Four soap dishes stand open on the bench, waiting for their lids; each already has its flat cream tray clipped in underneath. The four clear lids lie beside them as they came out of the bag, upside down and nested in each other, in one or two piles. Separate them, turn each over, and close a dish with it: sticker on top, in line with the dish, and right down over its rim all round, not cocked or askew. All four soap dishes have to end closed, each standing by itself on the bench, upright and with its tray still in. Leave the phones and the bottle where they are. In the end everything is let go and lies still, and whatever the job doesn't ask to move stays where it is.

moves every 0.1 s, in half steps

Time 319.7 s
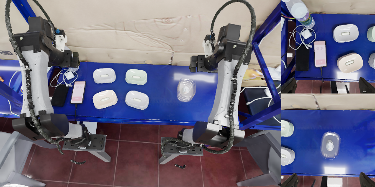C562 R569639357498589546600502500093 L423641363501590544600500499093

R508522494500508500500
R517544489502518502500
R523568487502526502482
R530568492508532502482
R532564502512534499490
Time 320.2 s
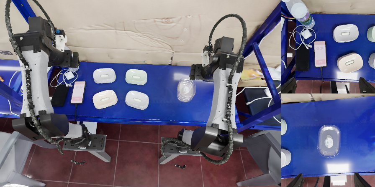C562 R571653353500591542599504490076 L423641363501590544600500499093

R527538510514528497500
R527538512514528497482
R529544514514530497482
R530564506512534499490
R526544506510528499500
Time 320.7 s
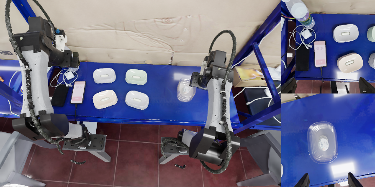C562 R574665353506590543597505476059 L423641363501590544600500499093

R527540510514530497482
R525536515516528497482
R525546511512528497490
R521540511510526497500
R519520513512522497500
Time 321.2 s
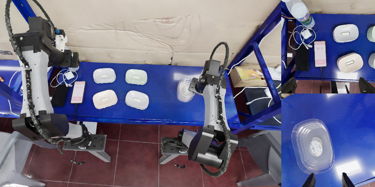C562 R577678353513590543592506461042 L423641363501590544600500499093

R517514513512518497482
R515512509510516497482
R510514507508514498490
R508512506508512498500
R510510505506512498500
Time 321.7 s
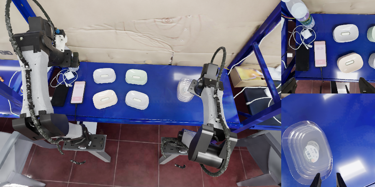C562 R578683353516589543588507454025 L423641363501590544600500499093

R508508506506510498500
R508508506506510496500
R506508504504510496500
R504504502504508498500
R504498504504504498500
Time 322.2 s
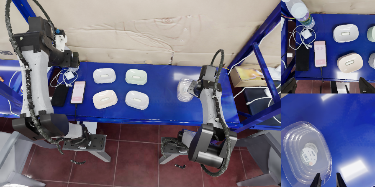C562 R579685353518588544586507450025 L423641363501590544600500499093

R504496504
R504498502
R504498500
hold
hold
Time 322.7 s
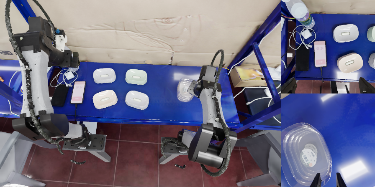C562 R579685354518588544586507450025 L423641363501590544600500499093

R502496500
hold
hold
hold
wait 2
R500514504
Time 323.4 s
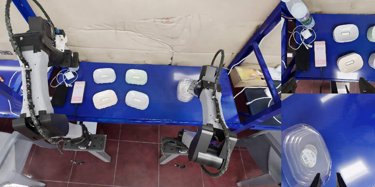C562 R579685354519587545586507449025 L423641363501590544600500499093

R500524508
R503528510500498500500
R503528510
R503524510
R500522508
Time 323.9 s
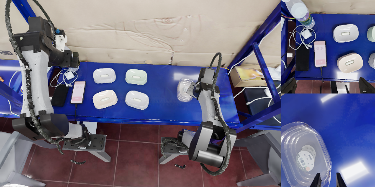C562 R579689354519587545586507449025 L423641363501590544600500499093

R500522506
R500522506
R500524504
R500518504
R500512504
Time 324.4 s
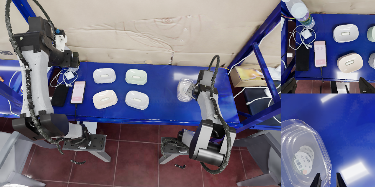C562 R579693354519587546586507449025 L423641363501590544600500499093

R500508504
R500508504
R500508502
R498506500
hold
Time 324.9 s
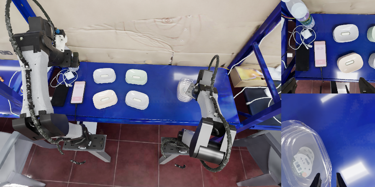C562 R580693355519587545586507449025 L423641363501590544600500499093

hold
hold
hold
R498500500500500500487 L510498497506506500500
R498500500500500500487 L518496495512514501500
R500500500500500500480 L532498492520522501500
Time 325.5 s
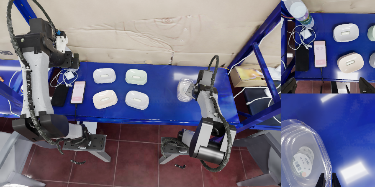C562 R580694355519587545586507450008 L424642362501589545600500497093

R500500500500500500487 L546494493530530502500
L556496499536536502500
L560496506540540502500
R500488500506500498500 L559498515542542502500
R500476502510500497497 L561498516544542499500
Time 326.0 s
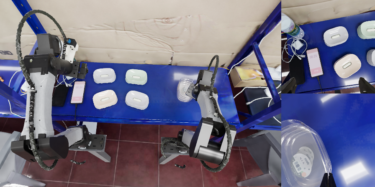C562 R580694355519587545586507450003 L432645359509582557598503479093

R500456502518500495497 L561496518546542499500
R500438504524500493497 L563492518548544501500
R494432502516500503497 L563488520548544501500
R490434499505502516497 L565488520548544501500
R476436495494502528497 L565488518548544501500
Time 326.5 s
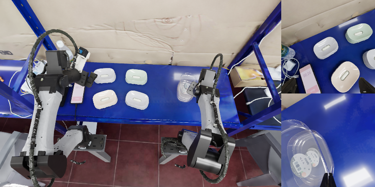C562 R579684356518583553587512451003 L444651360526567570589512456093

R464434496490502537497 L565486516548544501500
R449446487485504545497 L565484514550544499500
R437456478479506551497 L565482514550544499500
R428464472477506555497 L567482512550544499500
R422464471477506557497 L567480512550546501500
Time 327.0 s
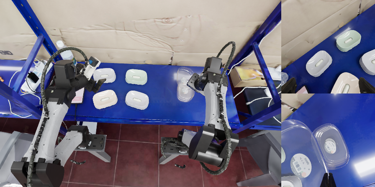C562 R570674356498589546581529449003 L454656361543552574576523439093

R418466471477506557497 L569480510552546501500
R414466471477506557498 L567478510552546501500
R410466473477504559498 L568478506552546499500
R408466473477504559497 L566476506554544499500
R408466475477504559498 L568476504554546499500
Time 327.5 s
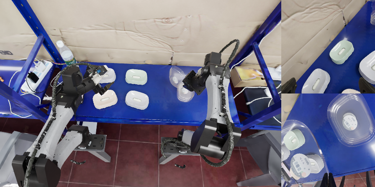C562 R557669352470589535568546442003 L465659362561535571559539430093

R408466475479504557498 L568478502552546499500
R408464477479504557498 L566478502552544499500
R408464477479506559497 L566476500554544499500
R409462479479506559498 L566476498554546499500
R409464479477506559498 L566472498556546499500
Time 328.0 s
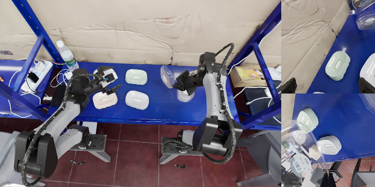C562 R542665350444578527550558436003 L477664364577522559541554426093

R408468477475504560498 L566472496556546499500
R410474477474504562498 L566474492556546499500
R413474479476504562498 L564474490556546497500
R417472483479504557498 L560474490554542497500
R437470488485504545498 L543470489544534497500
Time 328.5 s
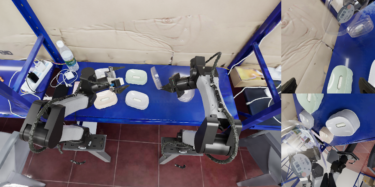C562 R528665346424562518532561427003 L487666365589512544524569431093

R447464491490504541498 L537464490542528498500
R454464495492504537498 L534460494538526496500
R455470491492502535498 L534466498534524496500
R459472490492502531498 L530474498528522496500
R472472494495502522498 L520474497524516497500
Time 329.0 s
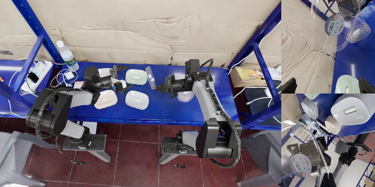C562 R520663345414548517519560422003 L493665364595505532516579441093

R476472495497500520498 L518476497520516499500
R478474495497500520498 L518478497520514499500
R475478491495500520498 L520480499518516499500
R473478488495500520498 L522486499516516499500
R475474489497498520498 L520486499514514499500
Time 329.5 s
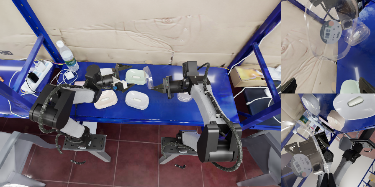C562 R516663345411542517513559421003 L495664365596503526512583446093

R482474493499498516498 L514484497512510499500
R488476497499498512498 L510484497510508497500
R492480494501498510498 L508486498508506498500
R494482492500498508498 L508486500508506498500
R493484490500498508498 L506488500506506500500
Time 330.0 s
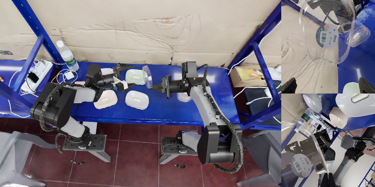C562 R515662345410539517510559420003 L497663364597502524511585448093

R493482490500496506498 L504490500504504500500
R496486492500496506498 L502494500
R496490494
R498494496
R500496498
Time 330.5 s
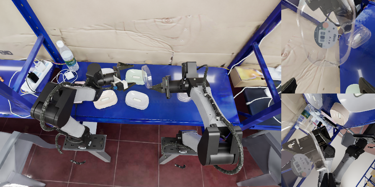C562 R514660344408536516510560420003 L497662364598501522510586450093

hold
hold
hold
R500496504
R500496504
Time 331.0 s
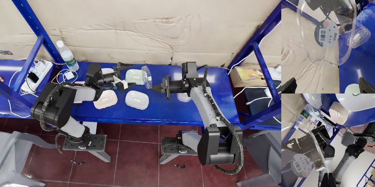C562 R514660344408536515510559420003 L497663364598502522510585449093

R500496504
hold
hold
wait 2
L517502509500502492500
L533504518499504484500
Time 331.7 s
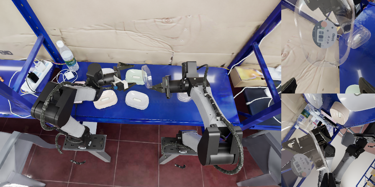C562 R514660344408536516510559420003 L498663365598501521510585449093

L543506523497502486500
L541502524497498490500
L537480516504496492500
L535478512504494494500
L526488500498494496500
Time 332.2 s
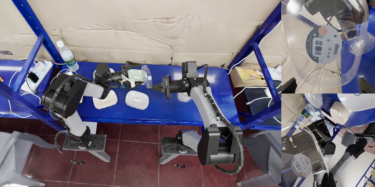C562 R514660344408536516510560420003 L508662366598496517512586450093

L515492491496492498500
L509486479494492498500
L502480470494492498500
L500480462494494500500
L498488464492494500500
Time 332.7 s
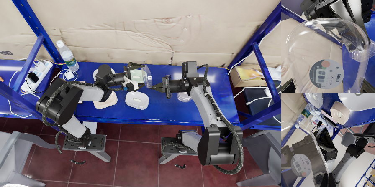C562 R514659344408536516510560421003 L511657361598494517513586451093

L498494472492492502500
R502504500 L497500478492492502500
R502504500 L495506490492492502500
R502504500 L494512498492494502500
R502504500 L494516502494494502500
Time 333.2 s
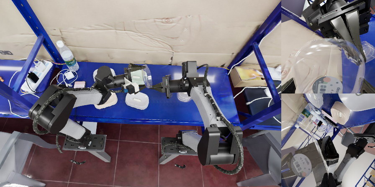C562 R514659344408536516510560421003 L511654356598495518513585450093

R502504500 L494514502494494502500
L494514502496494500500
L494512502496494500500
L494510500
L496502500
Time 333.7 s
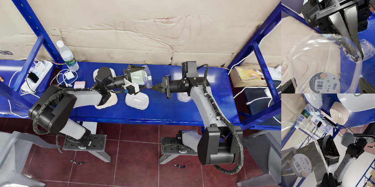C562 R514660344408537516510560420003 L511656356598497520514584448093

hold
L498496498
L500496498
hold
hold
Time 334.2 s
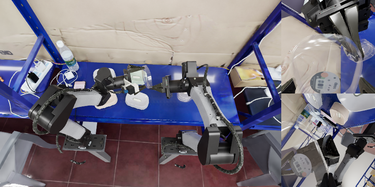C562 R514660344408537516510560420003 L510656356598496521515584448093

hold
hold
hold
L500500500500502500483
L500500500500502500483
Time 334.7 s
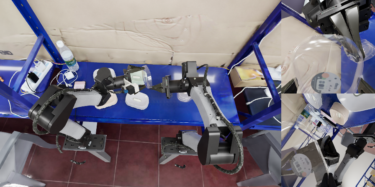C562 R514660344408537515510559420003 L510656356598496521515584449088

L500502500500502500489
L500500500500500500489
L500500500500500500489
R498500500500500500516
R498500500500500500516
R500500500500500500513
hold
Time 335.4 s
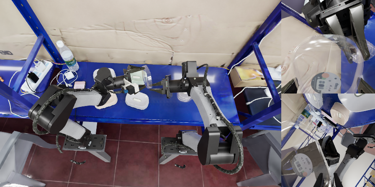C562 R514660344408536516510560421017 L510656356598496521515584448088

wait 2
R508500500 L496502500
R516500501 L490502499
R534498504 L480502495
R553492509 L471502492
R559492509504498494500 L465500492496500508490
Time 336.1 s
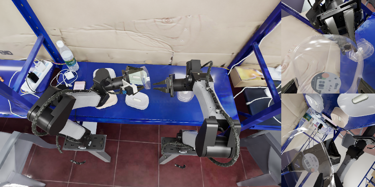C562 R520660347409538518509559420017 L508656356598496521515584448088

R554494497507494486500 L467502492493498516490
R549500489509490475500 L469514490486496529490
R555506489510490465500 L473534492480494537490
R564516492509492457500 L478552497475492546490
R568522492507492451500 L480562501471490552490
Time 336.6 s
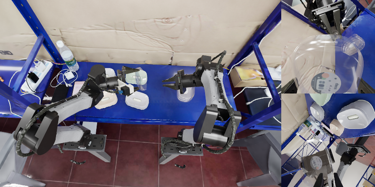C562 R531659350416550520521565426017 L503656353597511524504582443088

R572528492507492449500 L482570501469488556490
R574530494507492447500 L482572499469486556490
R576532495507492446505 L484574493469486558490
R576532495507492446505 L485572489471488558490
R578532497507492446500 L485568491471488558490
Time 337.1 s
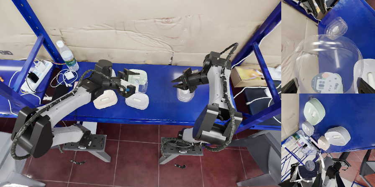C562 R543662351431569523540562433021 L501664353587540527488572431088

R580534499507494446500 L486568495471488558490
R580534501509494445500 L486572495471486558490
R580534505511494445500 L484568493473486558490
R583532507515496443500 L483564491473486558490
R583532507515496443500 L484558493473486556490
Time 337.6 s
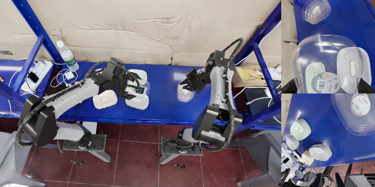C562 R556669353456586527561550439021 L501675353566572523471552420088

R582534505515496443500 L482556493473486556490
R582538505515496443500 L481556491471484556490
R581542507515496443500 L479554489471484556490
R581542507515498441500 L479554489471484556490
R579542511517498441500 L477552487471484556490
